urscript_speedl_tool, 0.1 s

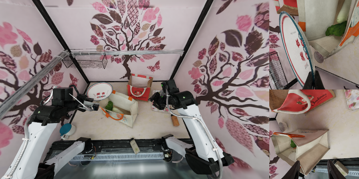R 124 493 294, -44 81 39, 68 58 -45, 51. L -308 481 303, 25 68 69, -23 73 -64, 3. Camera 799, 0 77 64, 100 0 0

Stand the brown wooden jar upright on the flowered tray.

speedl(in_tool([0.031, 0.072, 0.030, -0.21, -0.16, -0.17]), a=5) # right
rq_move(105) # right
speedl(in_tool([-0.090, 0.011, 0.002, 0.01, -0.18, -0.11]), a=5) # left
rq_move(255) # left
